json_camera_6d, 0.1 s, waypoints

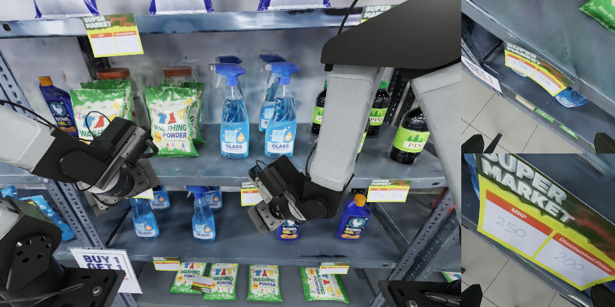R 101 152 581, -18 29 94, 83 -47 31, 92. L -245 85 515, -20 27 94, 85 -44 30, 92. Camera 356, -3 -86 -51
{"right": {"position": [0.101, 0.152, 0.581], "rotation": [-0.531, -0.834, 0.150, 0.827, -0.472, 0.306], "gripper": 0.092}, "left": {"position": [-0.245, 0.085, 0.515], "rotation": [-0.496, -0.857, 0.139, 0.845, -0.440, 0.304], "gripper": 0.092}}

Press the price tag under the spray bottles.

{"right": {"position": [0.105, 0.159, 0.586], "rotation": [-0.524, -0.836, 0.161, 0.835, -0.467, 0.293], "gripper": 0.092}, "left": {"position": [-0.245, 0.085, 0.515], "rotation": [-0.497, -0.855, 0.147, 0.845, -0.439, 0.306], "gripper": 0.092}}
